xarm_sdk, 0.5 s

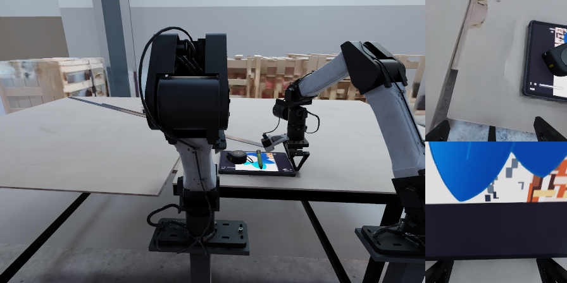R 370 -65 15, 0 -5 -100, 100 -3 1, 91. L 248 253 100, 57 10 -81, 16 -99 0, 92. Camera -426 180 391, 93 5 -36, 6 -100 0
right.set_servo_cartesian([370.1, -65.4, 14.9, 179.7, 3.1, 88.3])
right.set_gripper_position(822)
left.set_servo_cartesian([248.4, 253.4, 100.3, -179.9, -35.4, 9.3])
left.set_gripper_position(824)

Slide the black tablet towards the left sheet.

right.set_servo_cartesian([368.5, 38.2, 17.8, 180.8, -1.4, 85.7])
right.set_gripper_position(829)
left.set_servo_cartesian([248.4, 262.6, 101.4, -185.1, -27.3, 30.7])
left.set_gripper_position(828)
